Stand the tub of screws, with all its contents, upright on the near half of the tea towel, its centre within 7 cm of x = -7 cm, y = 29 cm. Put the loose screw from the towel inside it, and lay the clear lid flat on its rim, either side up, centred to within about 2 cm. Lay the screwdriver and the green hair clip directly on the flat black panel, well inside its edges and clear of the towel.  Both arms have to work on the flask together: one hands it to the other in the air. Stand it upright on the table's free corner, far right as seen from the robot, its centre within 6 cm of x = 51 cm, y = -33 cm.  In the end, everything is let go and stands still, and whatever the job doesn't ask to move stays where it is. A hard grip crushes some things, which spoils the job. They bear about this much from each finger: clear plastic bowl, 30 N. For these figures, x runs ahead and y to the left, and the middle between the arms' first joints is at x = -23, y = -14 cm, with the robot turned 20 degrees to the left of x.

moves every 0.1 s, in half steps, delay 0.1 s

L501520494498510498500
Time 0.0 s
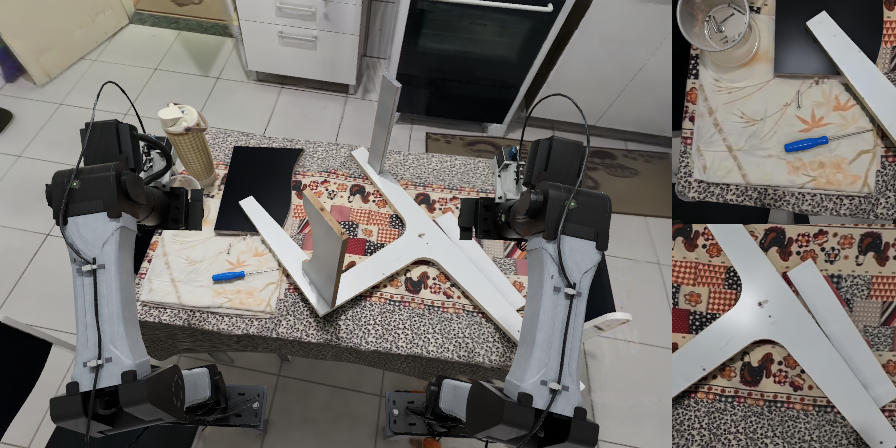C559 R574651344501587549600500498092 L436653347500589545600501499092

L501542488496520498500
L503556492498536496500
L504554496502546496500
L508548499506554495500
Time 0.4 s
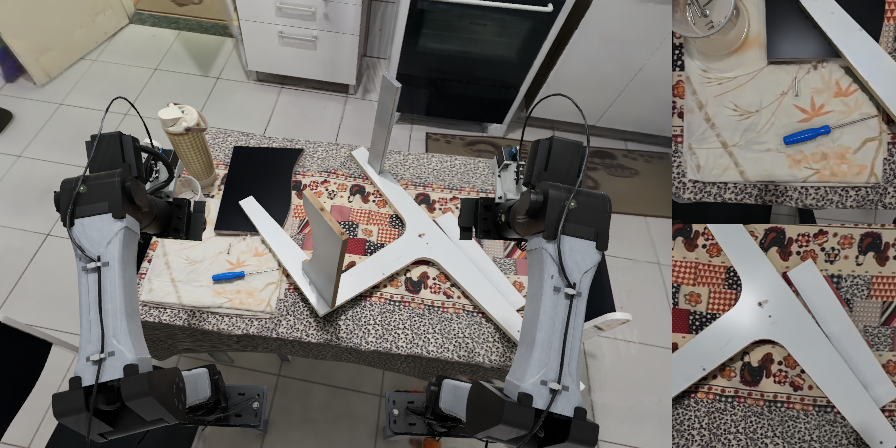C559 R574651344501587549600500498092 L435661346503591541600500494092

L512546497508558495500
L512544497510560495460
L512542499512562495460
L510542501512562495468
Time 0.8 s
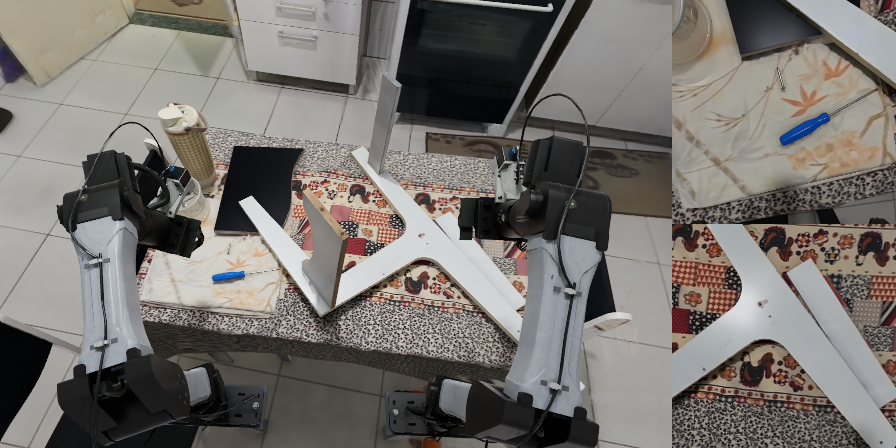C559 R574651344501587549600500498092 L435672345516591537595496468062

L510546503511562493487
L508550503511562493493
L509548505511562493500
L507544507514560495500
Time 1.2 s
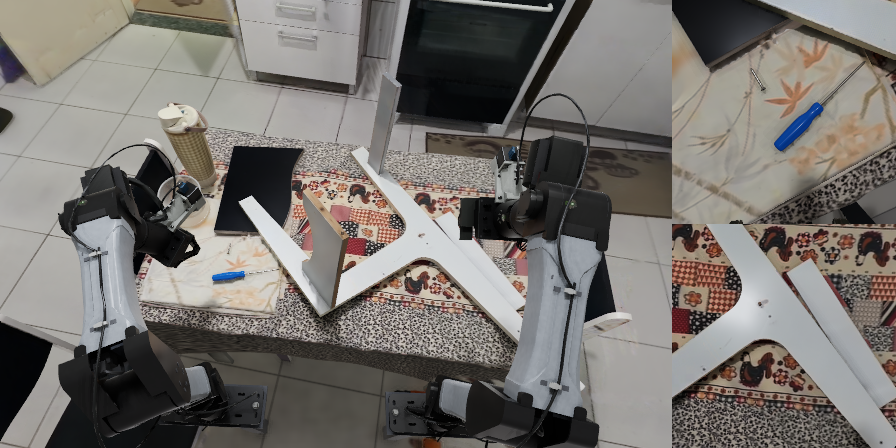C559 R574651344501587549600500498092 L435681344528590532582495443040

L505542510516560494500
L503542508516560494500
L501544508516560494500
L501546508514558495500
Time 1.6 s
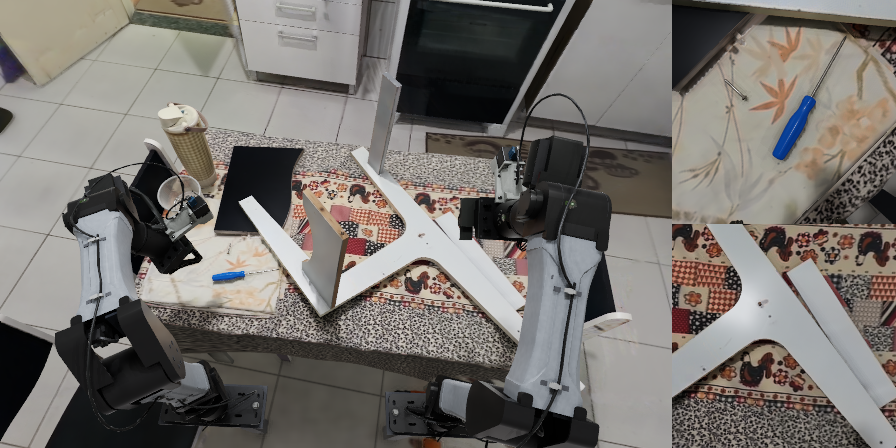C559 R574651344501587549600500498092 L434689344538589525563494423040

L501544508514556495500
L503530508514542497500
L501524506514536495500
L501520506512532495500
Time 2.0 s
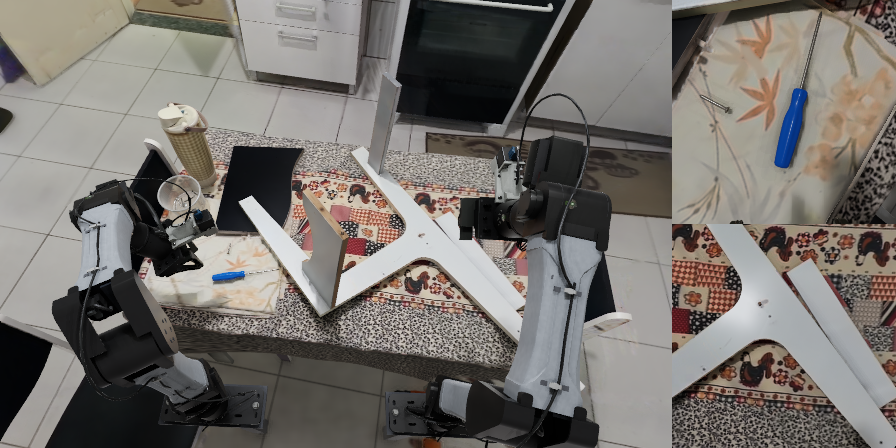C559 R574651344501587549600500498092 L434696345544588517542496409040

L501524506509528493500
L501520506508524495500
L501510506508518495500
L501510506508516495500
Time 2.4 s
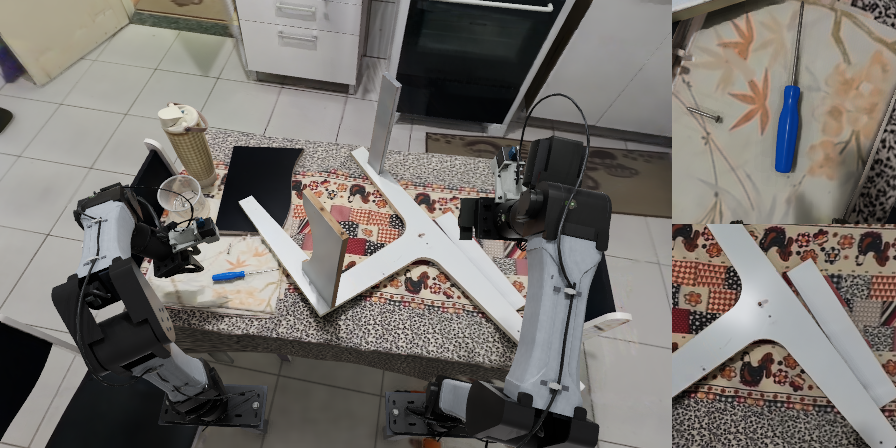C559 R574651344501587548600500498092 L434700345546588512531497405040

L501512506508514495500
L500514504506516495500
L500514504506514495500
L500510504504512496500
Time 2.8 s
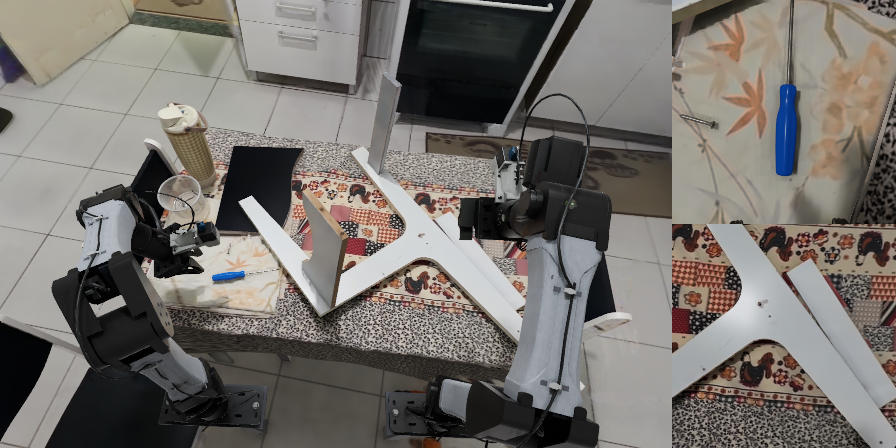C559 R574651344501587548600500498092 L434702345548587509523498403040

L500504504504506496500
L500502504504504496500
L499500506506502497500
L499500506506502497500
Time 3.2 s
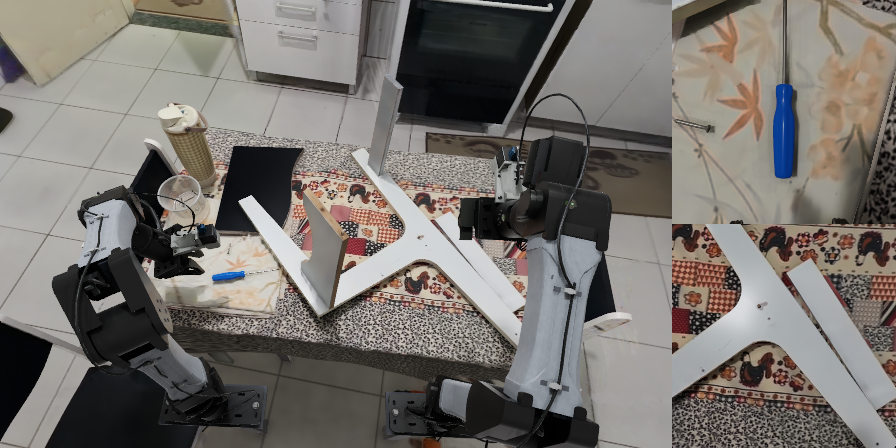C559 R574651344501587548600500498092 L434703345548587508520498402040

L500500504
hold
hold
hold
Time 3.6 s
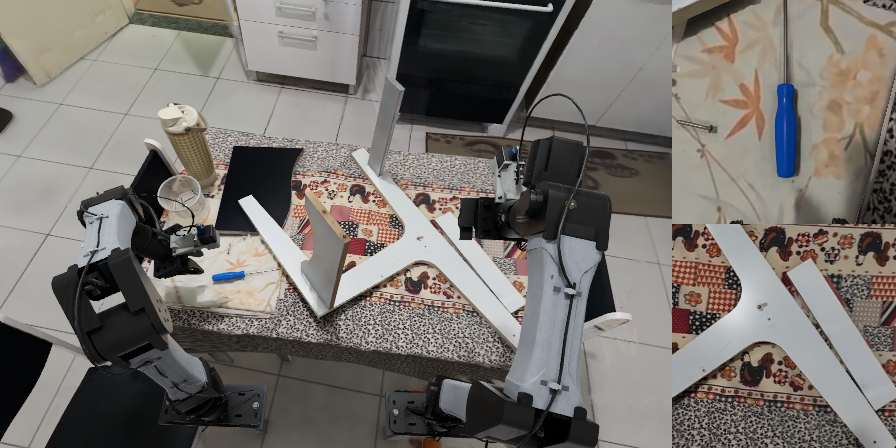C559 R574651344501587548600500498092 L434703345548587509519499402040

hold
hold
hold
hold
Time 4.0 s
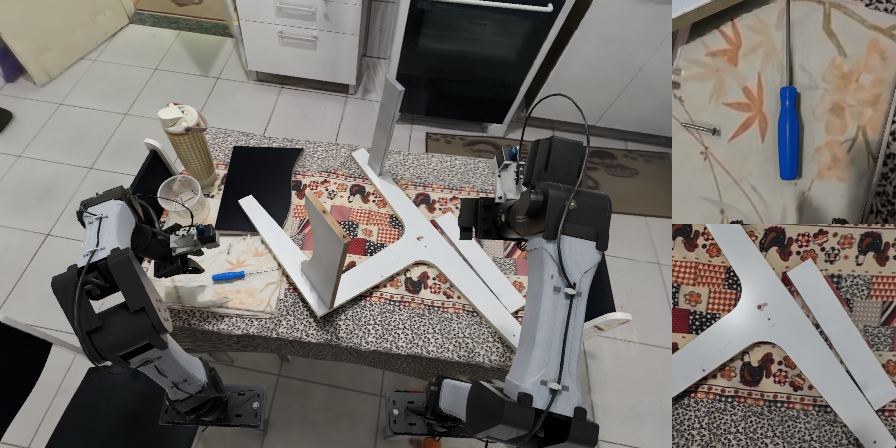C559 R574651344501587548600500498092 L434703345549586510519500402040

hold
L513526493496500498500
L527552485492500497500
L532552483489500495500
L535552490492500497500
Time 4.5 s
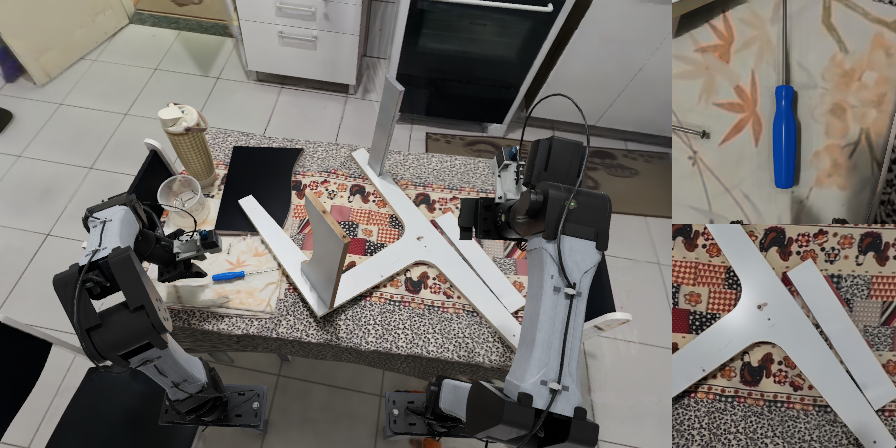C559 R574651344501587548600500498092 L435708344550586509519499402040

L536550498
L532538499
L530534497494498499500
L526530501
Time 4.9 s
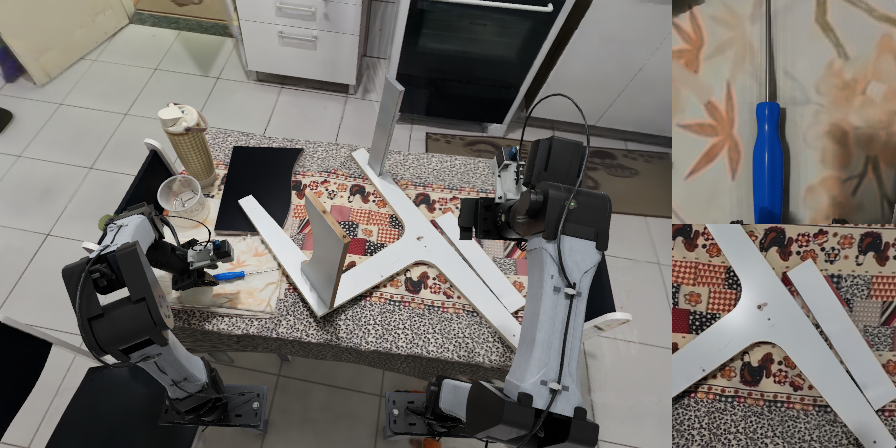C559 R574651344501587548600500498092 L439717344550586508518498402040

L526532499
L524526498494498499500
L518514498494498499500
L515508505498498498500
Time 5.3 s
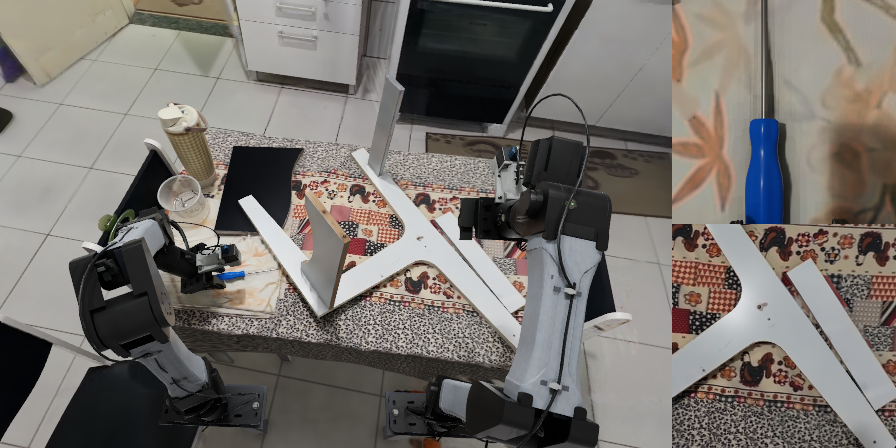C559 R574651344501587548600500498092 L442722344550586507518498402040

L513508511
L513510513500498500500
L515510512500498502500
L513510511
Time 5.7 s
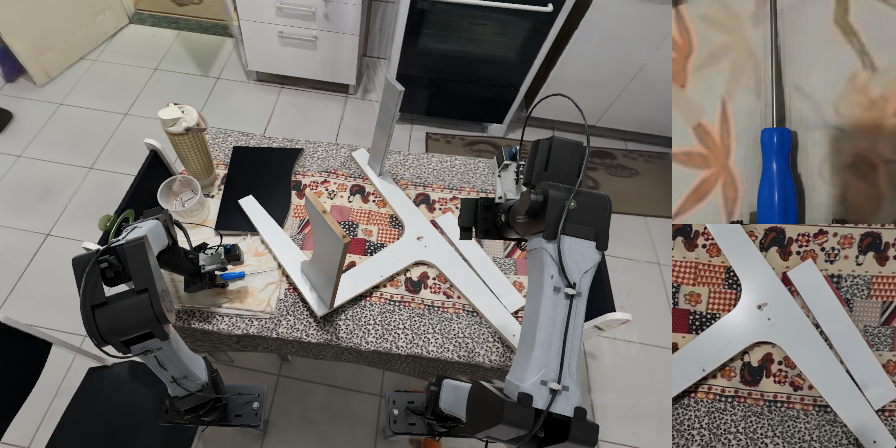C559 R574651344501587548600500498092 L443724345550586509519499402040

L513508509500500500500
L511506505
L510502501
L510500501
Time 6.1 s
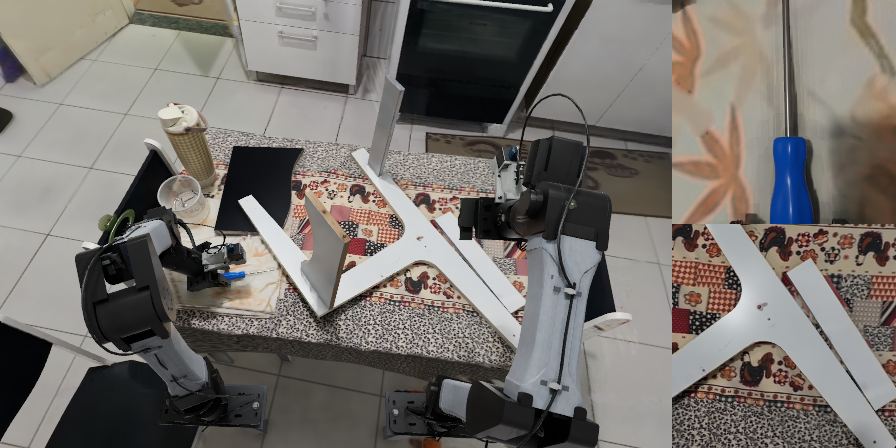C559 R574651344501587548600500498092 L443725347550586510519500402040

L508500501
L508498501
L508498501
L506498501
L504498502
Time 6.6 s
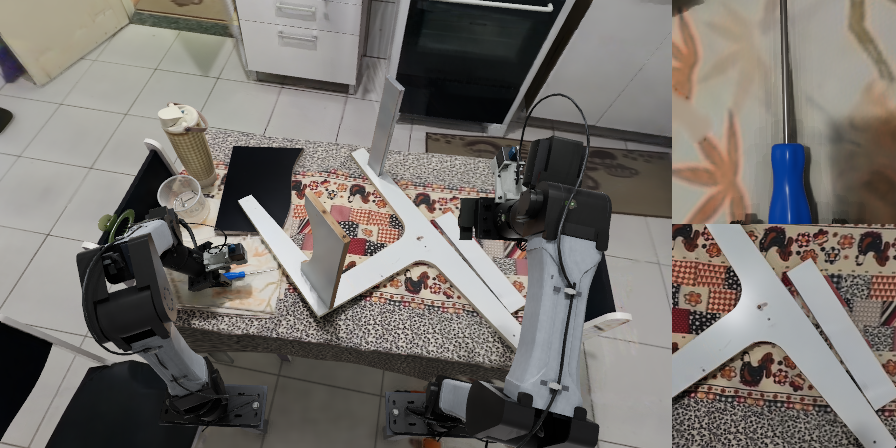C559 R574651344501587548600500498092 L444725347550586509518500402040

hold
hold
hold
hold
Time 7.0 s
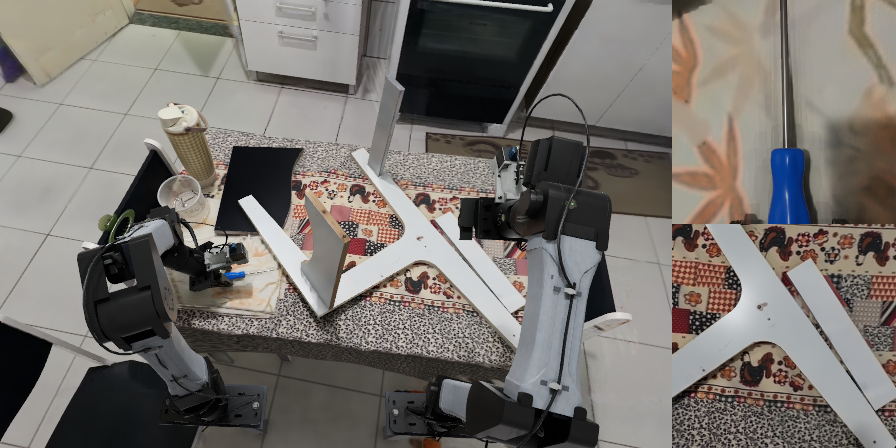C559 R574651344501587548600500498092 L445725347550586509519499402040

L500498502500500502494
L500500502500500502494
L498498500500500502488
L496498500500500502488
L496498500500500502488
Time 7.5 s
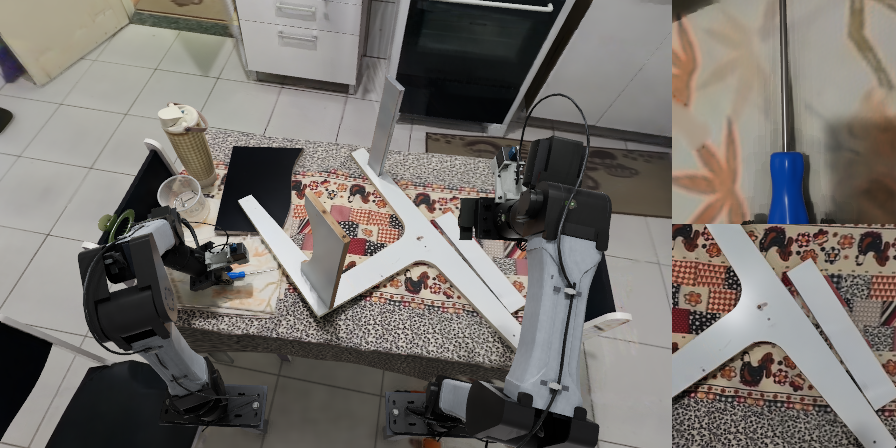C559 R574651344501587548600500498092 L445725347550586509519499402027

L496500502502500502488
L496500502502500502488
L496500500500500502490
L496498500500500502494
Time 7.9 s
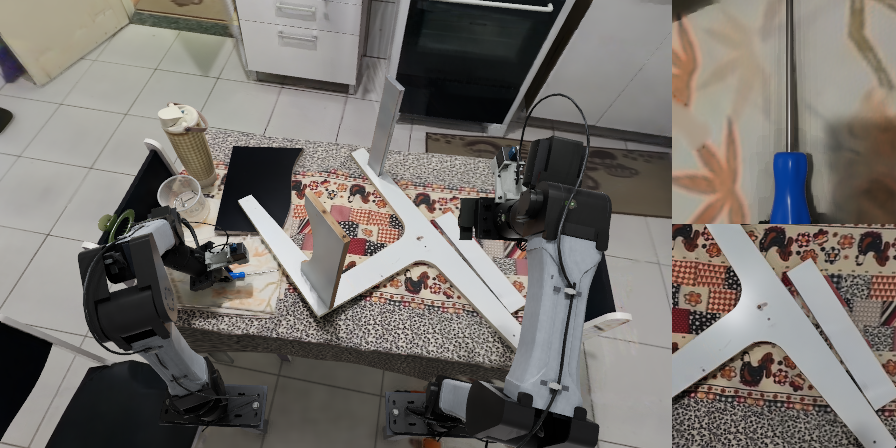C559 R574651344501587548600500498092 L445725347550586509519499402017

L498500500500500502494
L493454515508500503494
L489408527517500506504
L492402521511500505500
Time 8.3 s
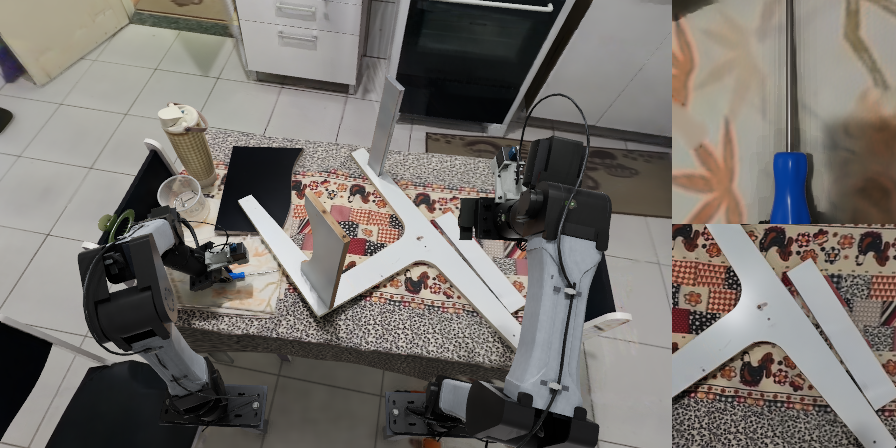C559 R574651344501587548600500498092 L445723346550586508519498402017

L499422506502500500500
L501466492
L500486498
L499490506
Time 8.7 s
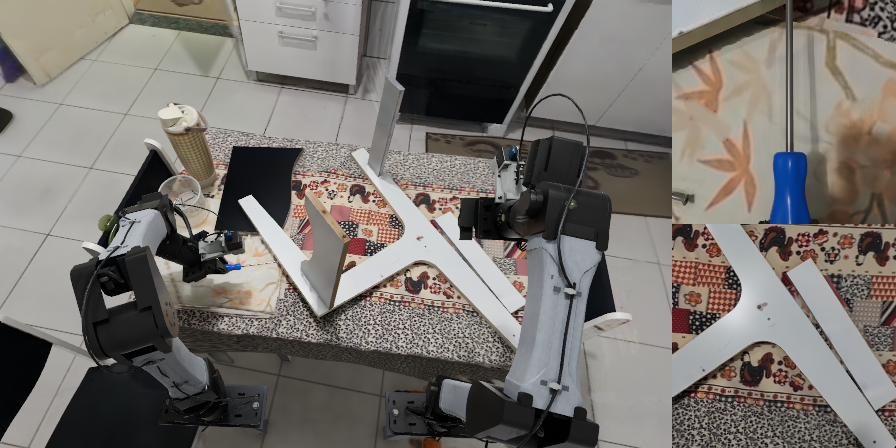C559 R574651344501587548600500498092 L445713347550586508519498402017

L499490506
L499490506
L499490506
L499490506
L500492504
L500496504
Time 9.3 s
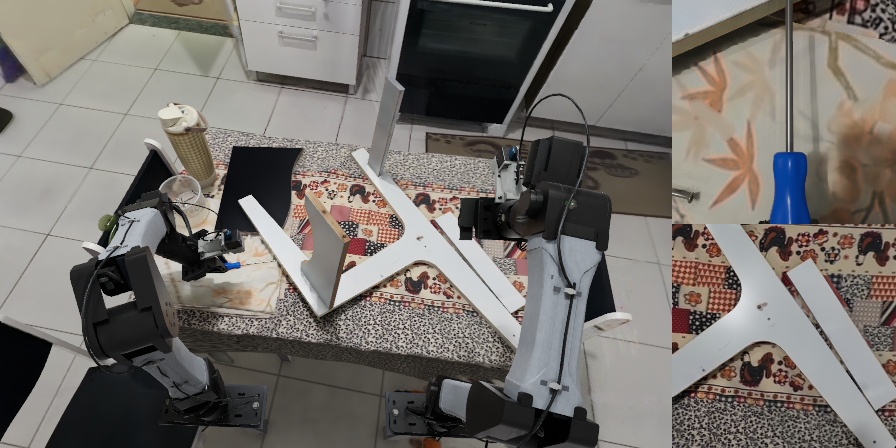C559 R574651344501587548600500498092 L445712347550586508519499402017

hold
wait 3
L508496521502488500500
L514494543502476502500
L523492564502462500500
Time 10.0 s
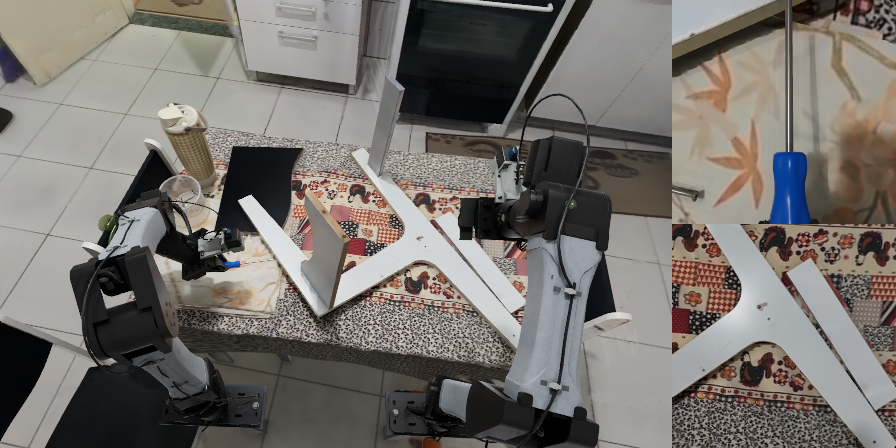C559 R574651344501587548600500498092 L445711349549587510521500402017

L528492574500452498500
L528490578498444496500
L528490580495440494500
L517496550491454495500
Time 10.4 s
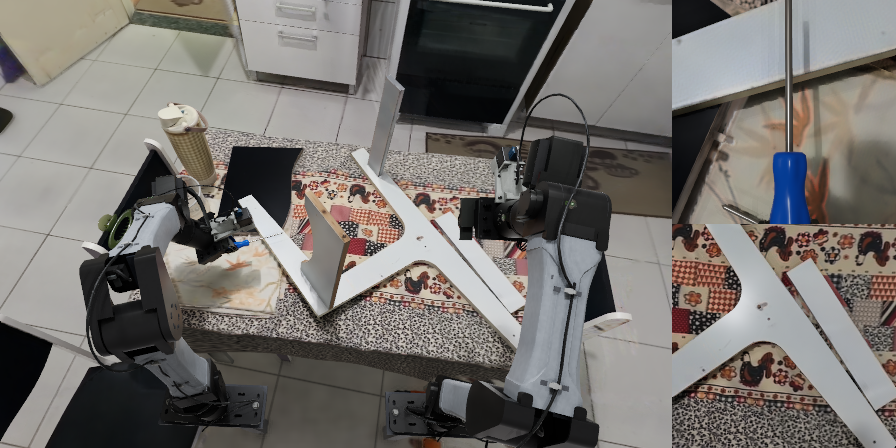C559 R574651344501587548600500498092 L449710360546586522536505407017

L513500551489454495500
L515504563492450497500
L512506553494460499500
L513516549490456497500
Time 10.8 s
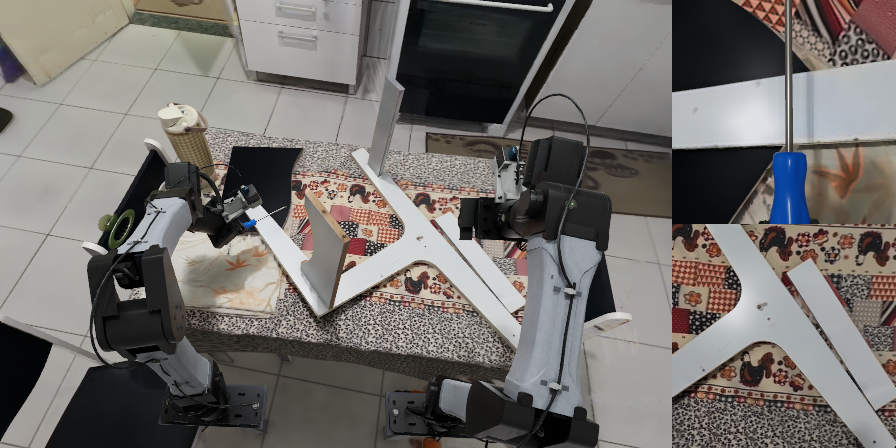C559 R574651344501587548600500498092 L453707371542584534554506416017

L514522557488450497500
L520520572490444497500
L520520574490440497500
L516522575490436499500
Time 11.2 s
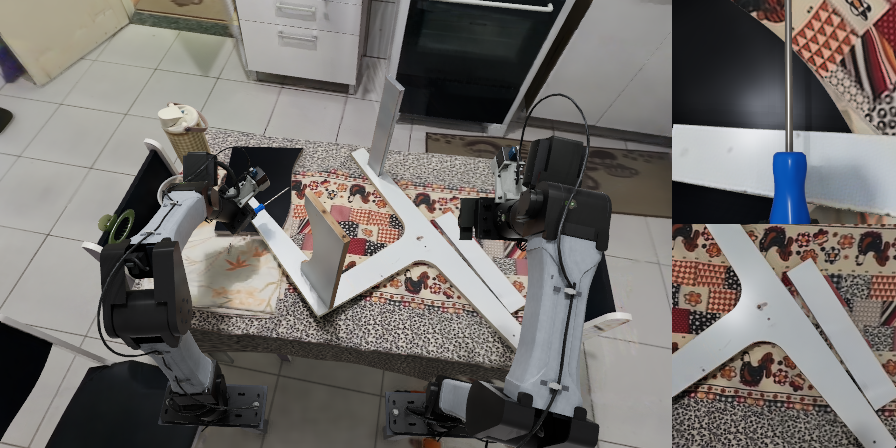C559 R574651344501587548600500498092 L458706380537583541569505428017

L514522577490434499500
L512522577490434499500
L510522579492434499500
L508522580494434501500
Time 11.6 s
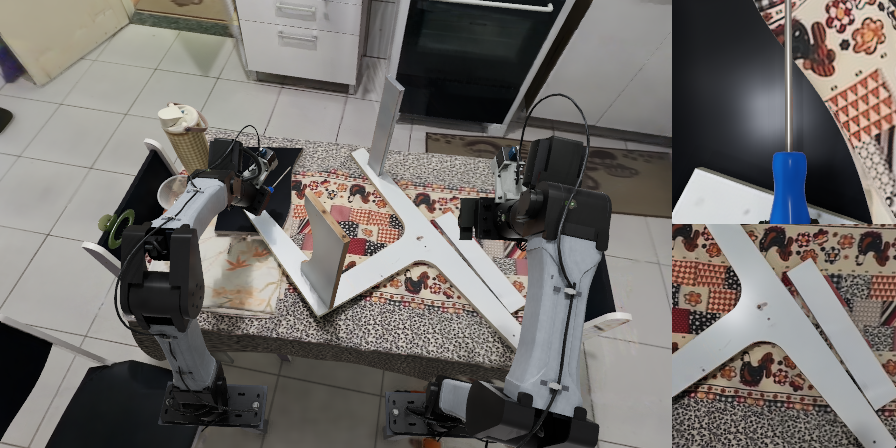C559 R574651344501587548600500498092 L464706394526584548587501451017

L508524580494434501500
L508526578494434501500
L506530574494434501500
L497552549492446505500
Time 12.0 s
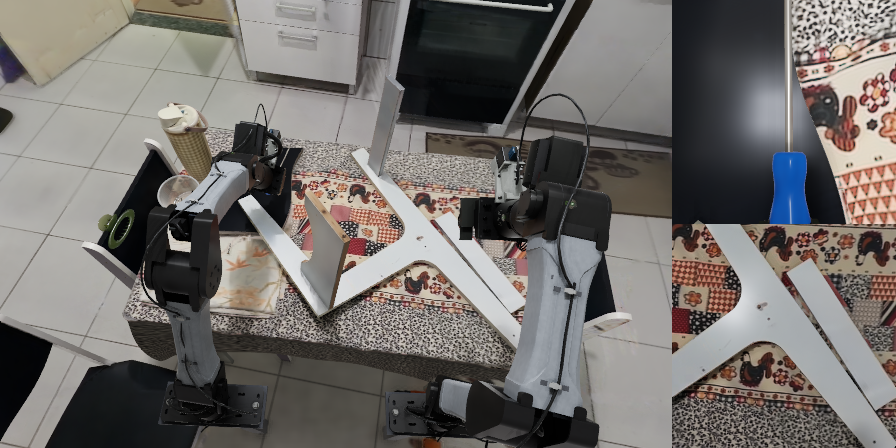C559 R574651344501587548600500498092 L469706406515584552597498476017

L489568525491460507500
L481576508489470507500
L482570504491476507500
L486558505493482507500
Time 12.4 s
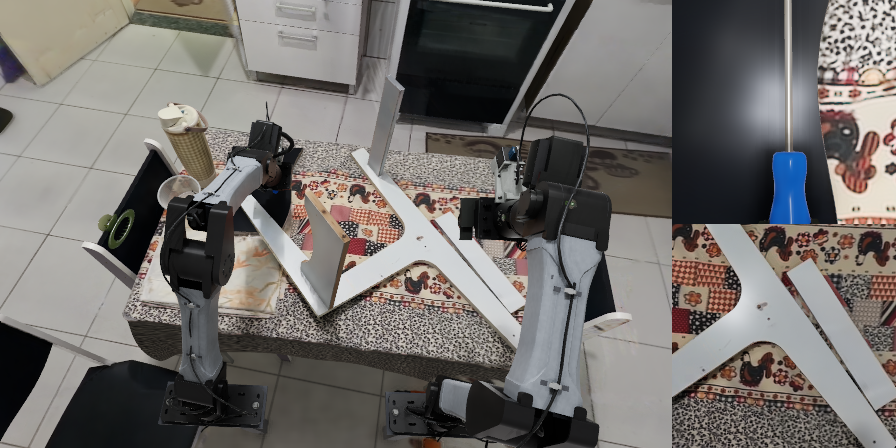C559 R574651344501587548600500498092 L470711410507586550600497492017

L488546505495486507500
L491542511497490508500
L491540513501492508500
L491540515501492506500
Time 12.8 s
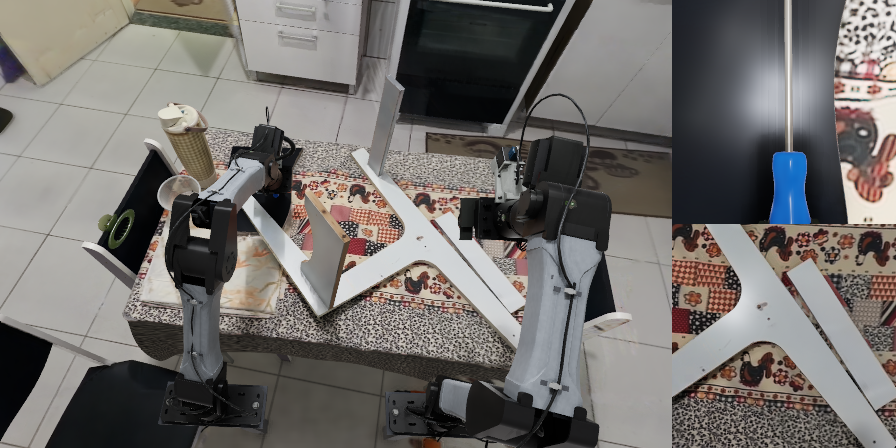C559 R574651344501587548600500498092 L470716411504588548600497497017

L491542513501492506500
L491546511499492506500
L491544509499494506500
L490538505499494508500
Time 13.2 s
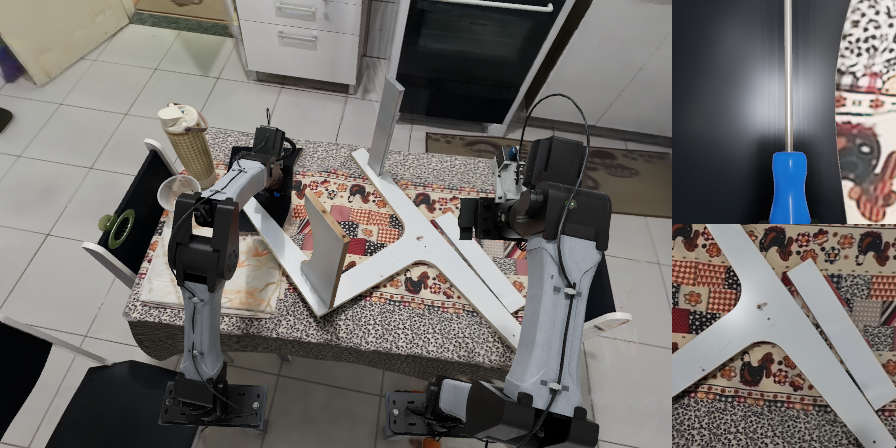C559 R574651344501587548600500498092 L470718413504587549600497497017

L490532505499494508500
L490532501497494508500
L490532501497494506500
L490532501497494506500
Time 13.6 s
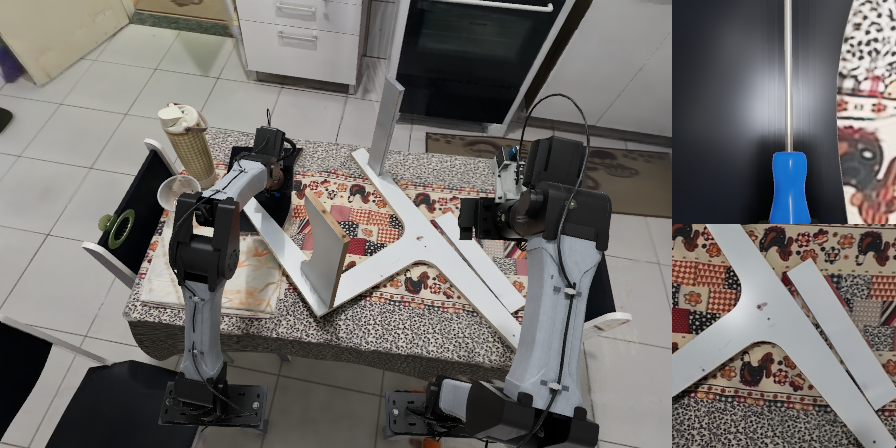C559 R574651344501587548600500498092 L470719413503587550600497498017

L492526501497494506500
L494514501
L498502502
hold
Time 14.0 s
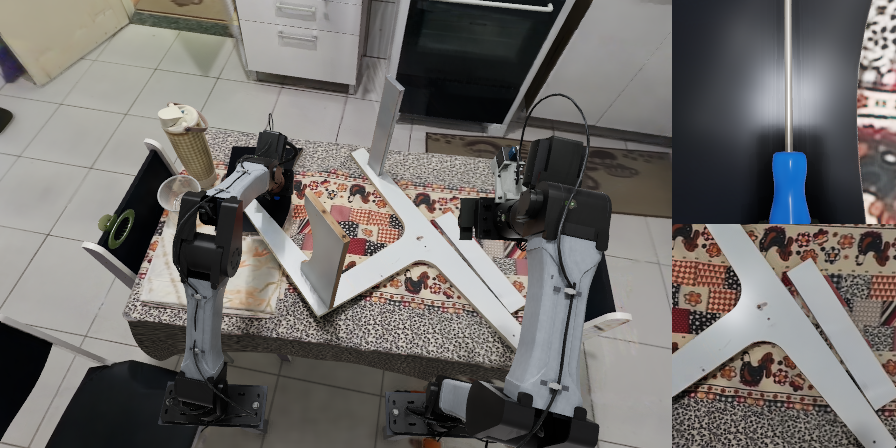C559 R574651344501587548600500498092 L469722413500587548600500500017

hold
hold
hold
hold
L500500500500502500519
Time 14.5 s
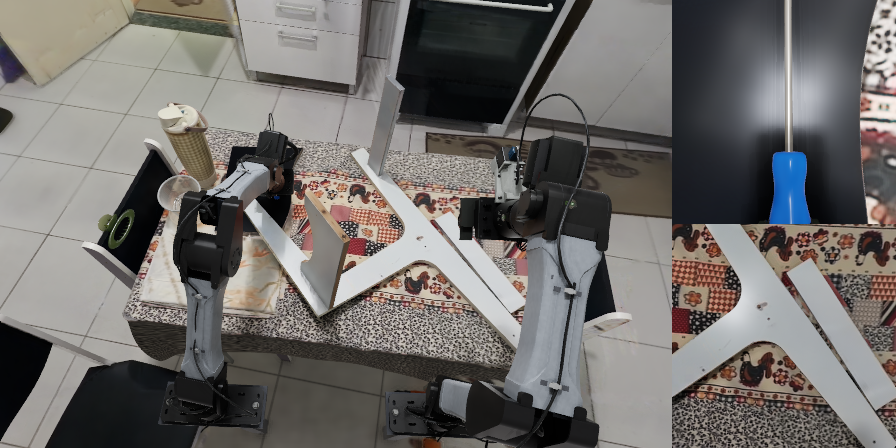C559 R574651344501587548600500498092 L469722413499587549600501501017

L500500500500502500519
L500500500500502500512
hold
hold
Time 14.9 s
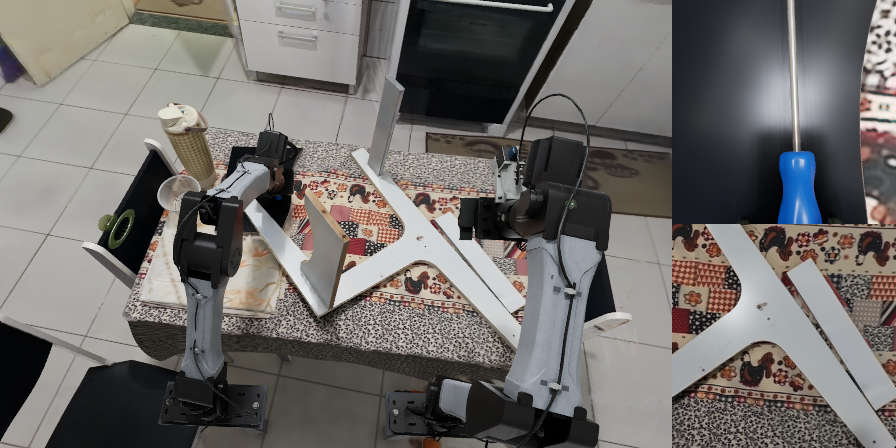C559 R574651344501587548600500498092 L469722413499587549600501501035

hold
L499452488504502498500
L498404478508502497500
L477390468508510499500
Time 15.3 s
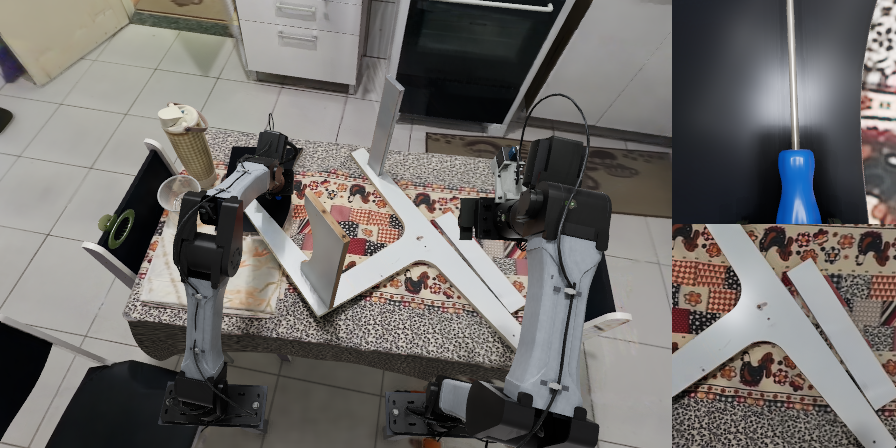C559 R574651344501587548600500498092 L469722412499588547600501501035

L457384468510518503500
L440412460505528506500
L423448454497530508500
L425464451493534509505
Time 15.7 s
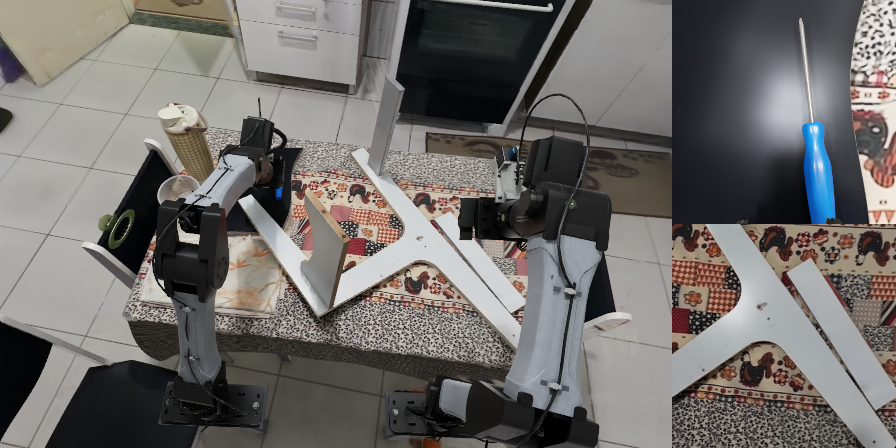C559 R574651344501587548600500498092 L462707409501586551600503493035

L433460453495538509505
L438450460499540508500
L436444462501540508500
L436446464501540508500
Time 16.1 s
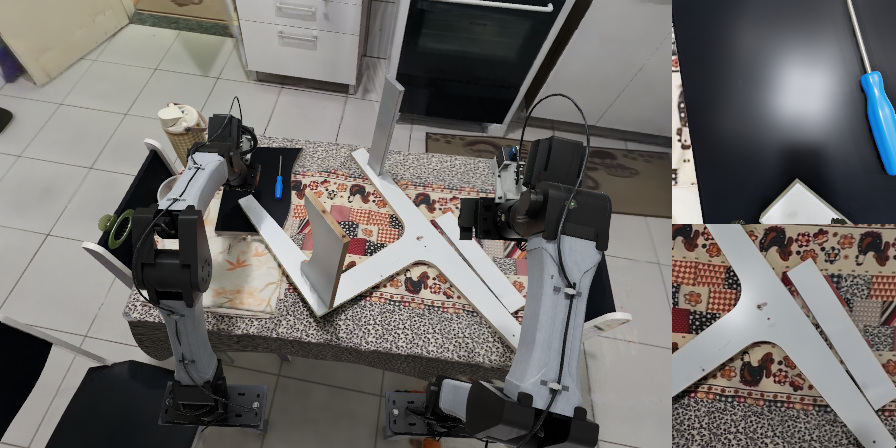C559 R574651344501587548600500498092 L451704404503588547598507481039

L436446466501540508500
L437440470503540506500
L437432472507540505500
L437428472509540507500
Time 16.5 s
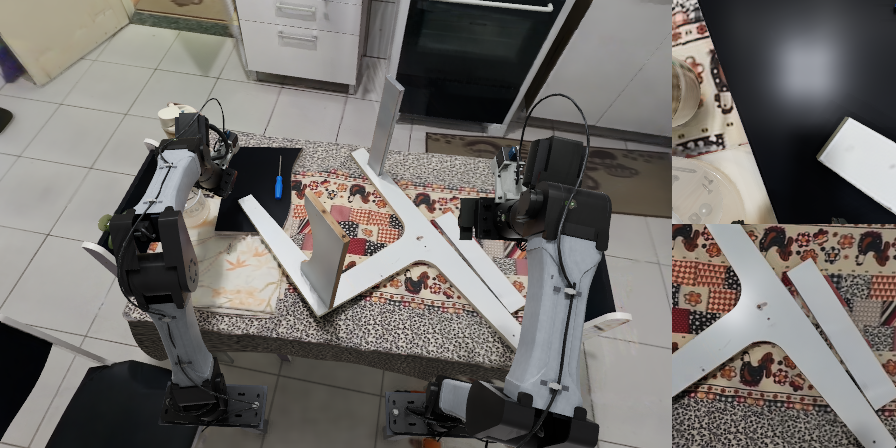C559 R574651344501587548600500498092 L437701397506592539593509463039

L437428470509542507500
L439426470509542507500
L439426470509540507500
L462442482511532505500
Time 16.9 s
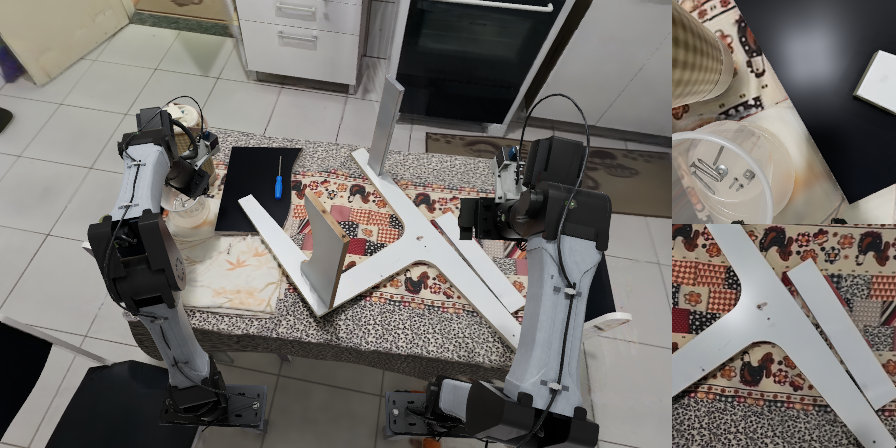C559 R574651344501587548600500498092 L426696393509593535586511450039

L468452483508530503500
L472460479504528502500
L466462481504524502500
L473476489504520502500
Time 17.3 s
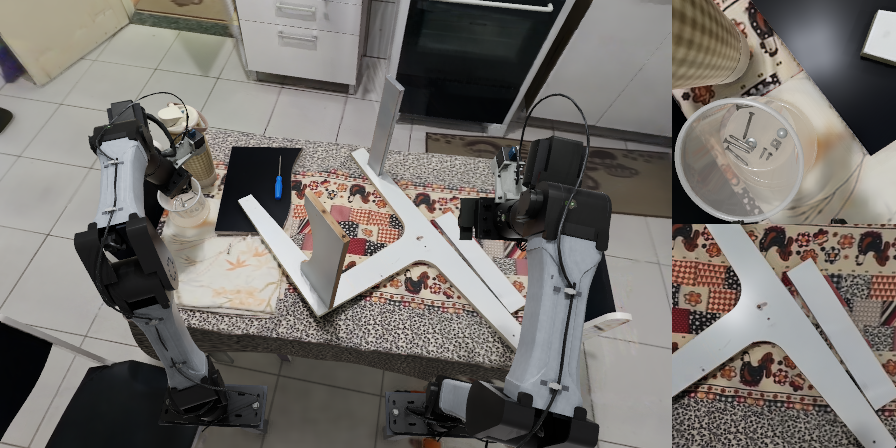C559 R574651344501587548600500498092 L418688389510593535577515438039

L482492486500518498500
L488502483498516496500
L486502483498514496500
L486500485498512496500
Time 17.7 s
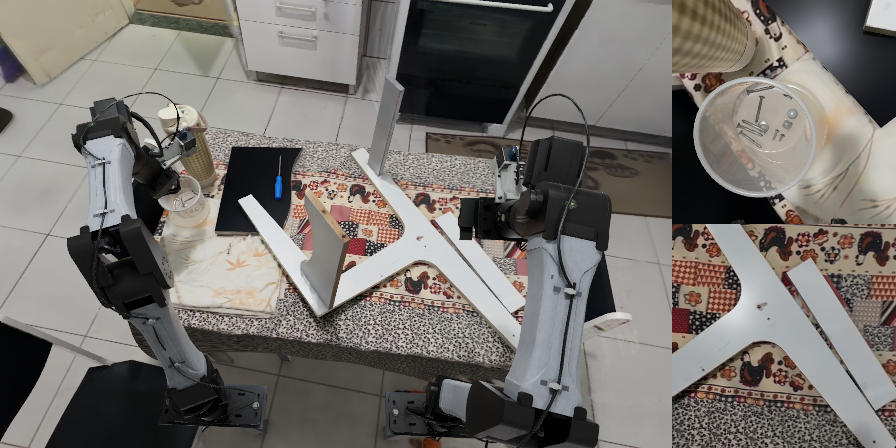C559 R574651344501587548600500498092 L414686387510594534573516433039

L489498487500510496500
L491500489499510494500
L491500487497510494500
L493500489499508494500
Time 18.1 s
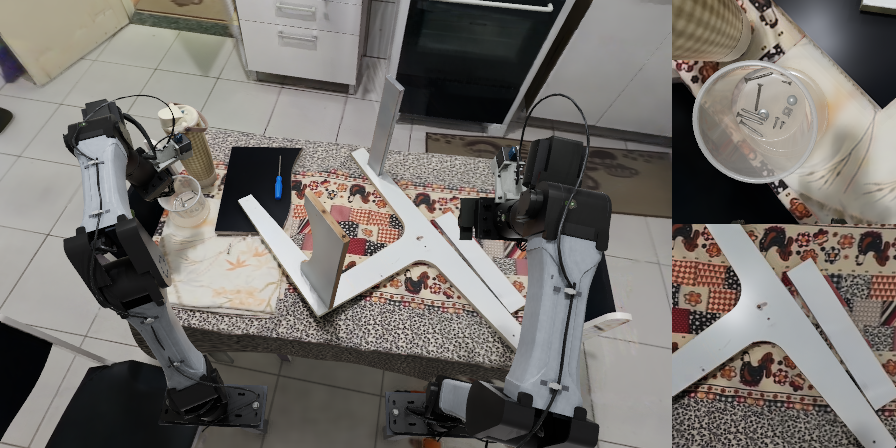C559 R574651344501587548600500498092 L411686385511594531569515429039

L497500494499506494500
L502500496501504494500
L504500498501502494500
L504500496501502494500
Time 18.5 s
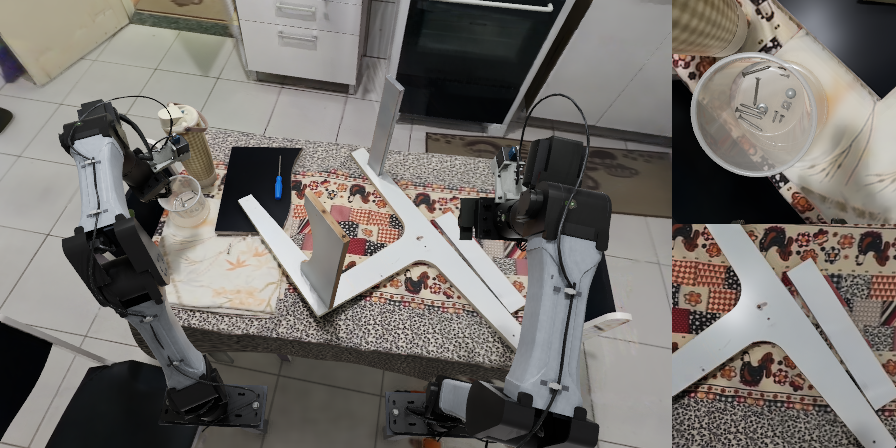C559 R574651344501587548600500498092 L410686384511595530567515428039

L504500496501502494500
L504500496501502494500
L504502496
L504502498
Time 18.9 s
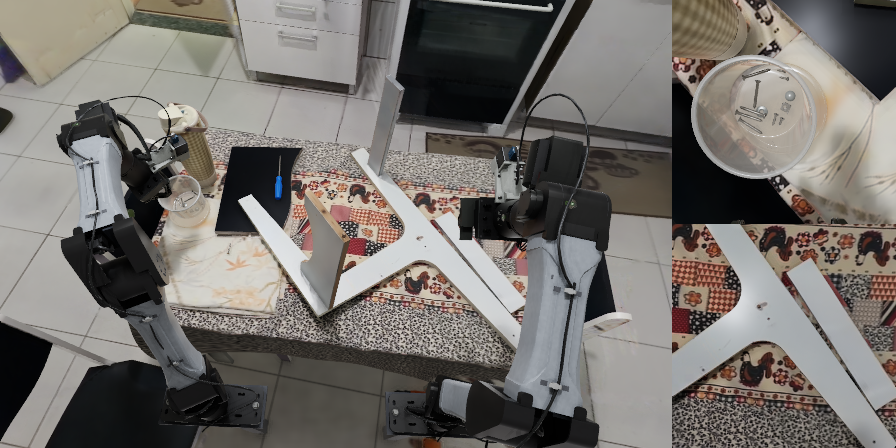C559 R574651344501587548600500498092 L410686384513594531567514427039

L504502496
L502504496
L502504496
L500502496
